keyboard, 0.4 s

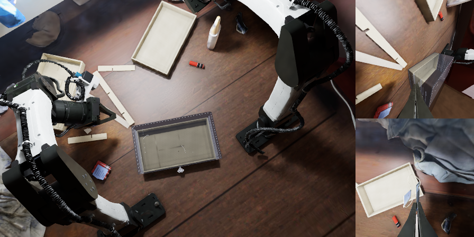R 40 732 491, -30 90 30, 75 3 66, 4. L -185 757 150, 70 71 7, 71 -70 8, 0. Camera 856, 0 98 19, 100 0 0

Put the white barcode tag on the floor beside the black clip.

R> d53 f1 w22 k1 e8 l2 x4
